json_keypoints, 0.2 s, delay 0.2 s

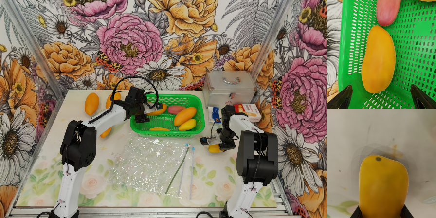R 346 -351 36, 7 -6 -100, 100 6 7, 43. L 534 26 96, 59 -33 -73, -80 -12 -59, 88. Camera -136 -47 878, 65 -2 -76, -1 -100 1
{"right": {"points": [336.8, -344.6, 155.6, 314.2, -353.4, 34.0, 376.8, -349.6, 38.3]}, "left": {"points": [463.2, 65.7, 183.7, 491.0, 19.0, 63.9, 577.2, 32.2, 127.2]}}

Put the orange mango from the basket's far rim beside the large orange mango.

{"right": {"points": [333.1, -347.1, 150.7, 324.3, -351.5, 30.7, 344.3, -350.3, 30.9]}, "left": {"points": [463.9, 65.3, 184.6, 492.4, 18.1, 65.1, 578.4, 31.6, 129.2]}}
